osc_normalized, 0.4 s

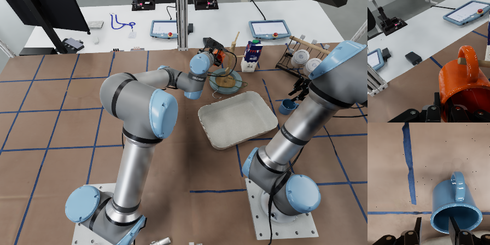R 515 -567 81, 0 51 -86, -100 -1 0, 38. L 722 -146 198, 78 -30 -55, -50 -82 -26, 10. Camera -121 24 940, 51 0 -86, -4 -100 -2

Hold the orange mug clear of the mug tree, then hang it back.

[0.000, 0.000, 0.000, 0.000, 0.000, 0.000, 0.14, 0.041, 0.072, 0.043, -0.003, 0.003, 0.003, 1.00]
